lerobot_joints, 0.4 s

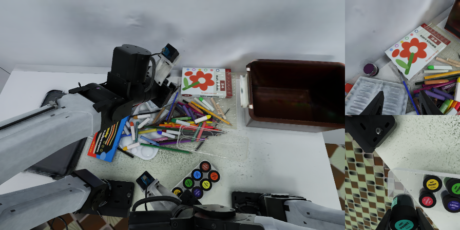R joints 94 74 50 -49 -2 46, -27 23 105, -6 28 -96, 74 -63 -23, 34. L joints -26 77 39 -3 7 11, 324 55 126, 61 -45 -65, -63 -77 -7, 49. Camera 50 2 557, 36 8 -93, 8 -100 -5
{"right_j1.pos": 94.1, "right_j2.pos": 74.0, "right_j3.pos": 49.6, "right_j4.pos": -49.1, "right_j5.pos": -2.4, "right_j6.pos": 45.8, "right_grip.pos": 36, "left_j1.pos": -26.4, "left_j2.pos": 76.9, "left_j3.pos": 38.8, "left_j4.pos": -3.0, "left_j5.pos": 7.3, "left_j6.pos": 11.2, "left_grip.pos": 52}

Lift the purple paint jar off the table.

{"right_j1.pos": 95.9, "right_j2.pos": 83.4, "right_j3.pos": 53.4, "right_j4.pos": -49.5, "right_j5.pos": 0.1, "right_j6.pos": 47.2, "right_grip.pos": 25, "left_j1.pos": -32.2, "left_j2.pos": 95.3, "left_j3.pos": 40.7, "left_j4.pos": 20.8, "left_j5.pos": -28.9, "left_j6.pos": -20.4, "left_grip.pos": 53}
